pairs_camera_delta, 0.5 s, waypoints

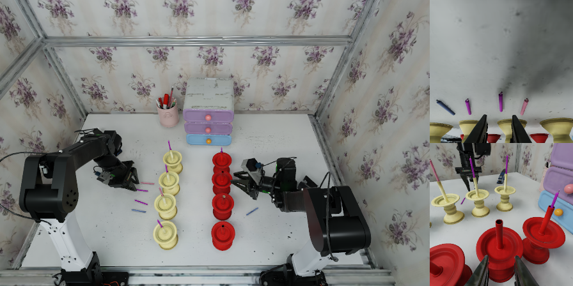R 74 126 872, -90 -13 42, 38 -71 60, 29. L -305 162 931, 35 64 68, 15 -75 64, 27. Camera 861, 1 -63 -77

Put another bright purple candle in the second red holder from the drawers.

R: position x=+0 y=+0 z=+0 rotation rx=+0.6 ry=+0.0 rz=+0.0 grip=+1 | L: position x=-1 y=+14 z=+15 rotation rx=+0.0 ry=+0.2 rz=+0.4 grip=+1
